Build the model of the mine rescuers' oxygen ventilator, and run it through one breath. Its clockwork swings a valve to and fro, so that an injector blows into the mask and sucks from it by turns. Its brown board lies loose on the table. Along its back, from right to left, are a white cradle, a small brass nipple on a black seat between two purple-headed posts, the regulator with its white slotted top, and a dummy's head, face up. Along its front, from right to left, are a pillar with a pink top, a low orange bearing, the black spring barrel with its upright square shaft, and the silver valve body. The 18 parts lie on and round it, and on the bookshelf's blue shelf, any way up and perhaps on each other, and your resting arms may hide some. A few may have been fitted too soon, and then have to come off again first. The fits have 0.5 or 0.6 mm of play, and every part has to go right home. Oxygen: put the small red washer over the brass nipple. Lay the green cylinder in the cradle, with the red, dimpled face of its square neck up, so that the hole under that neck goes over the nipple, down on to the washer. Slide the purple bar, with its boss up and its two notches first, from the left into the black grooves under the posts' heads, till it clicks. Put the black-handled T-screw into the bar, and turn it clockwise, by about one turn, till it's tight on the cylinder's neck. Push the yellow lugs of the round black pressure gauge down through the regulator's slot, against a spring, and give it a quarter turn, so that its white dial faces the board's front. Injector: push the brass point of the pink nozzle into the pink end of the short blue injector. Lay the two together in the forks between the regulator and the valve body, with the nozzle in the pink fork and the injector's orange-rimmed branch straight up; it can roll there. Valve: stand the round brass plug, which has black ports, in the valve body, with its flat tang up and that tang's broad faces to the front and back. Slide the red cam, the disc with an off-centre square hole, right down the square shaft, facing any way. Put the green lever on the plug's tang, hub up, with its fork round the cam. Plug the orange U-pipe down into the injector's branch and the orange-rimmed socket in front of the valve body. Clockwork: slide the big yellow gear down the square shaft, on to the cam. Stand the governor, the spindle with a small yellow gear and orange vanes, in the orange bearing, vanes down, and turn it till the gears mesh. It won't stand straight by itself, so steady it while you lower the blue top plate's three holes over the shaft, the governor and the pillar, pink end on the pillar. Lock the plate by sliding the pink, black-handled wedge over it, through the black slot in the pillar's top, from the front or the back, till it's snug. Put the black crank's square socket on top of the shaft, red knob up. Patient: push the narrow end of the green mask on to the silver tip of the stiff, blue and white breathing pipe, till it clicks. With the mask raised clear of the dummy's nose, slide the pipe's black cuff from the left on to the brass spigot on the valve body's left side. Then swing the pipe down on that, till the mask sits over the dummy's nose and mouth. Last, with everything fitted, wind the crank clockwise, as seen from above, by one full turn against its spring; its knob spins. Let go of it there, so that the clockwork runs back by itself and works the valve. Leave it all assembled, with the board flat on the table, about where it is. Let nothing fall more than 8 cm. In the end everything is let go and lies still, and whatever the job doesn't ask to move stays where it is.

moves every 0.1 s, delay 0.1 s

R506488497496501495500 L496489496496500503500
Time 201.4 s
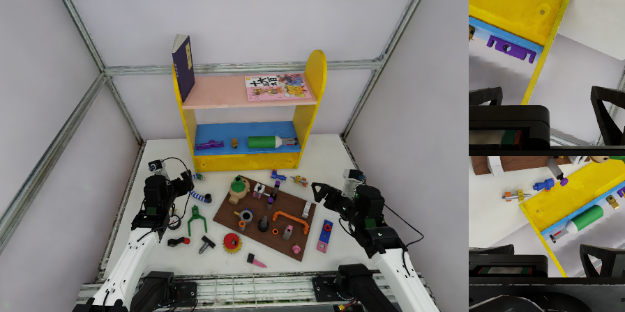C550 R576671349474544586414449500093 L444669362507538592407537492094

R512476494492501490500 L492479491492499505500
R530470486483502479500 L480473479481499512500
R546474478474502470500 L469474467472499518500
R560497466462502466500 L458494452461499520500
